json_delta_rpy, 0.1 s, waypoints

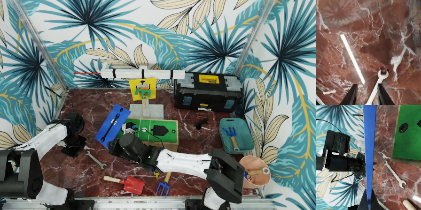R 217 131 207, 45 80 -41, 13 -51 -85, 4. L 236 321 66, -4 12 -99, 94 -32 -8, 33. Camera -108 -64 896, 62 -2 -78, 0 -100 2

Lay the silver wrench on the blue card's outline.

{"right": {"position": {"x": -10.1, "y": -18.0, "z": -4.0}, "rotation": {"roll": -1.5, "pitch": 5.0, "yaw": 10.9}, "grip": 0.00}, "left": {"position": {"x": -0.2, "y": -45.0, "z": 5.0}, "rotation": {"roll": -15.8, "pitch": 1.9, "yaw": -12.5}}}
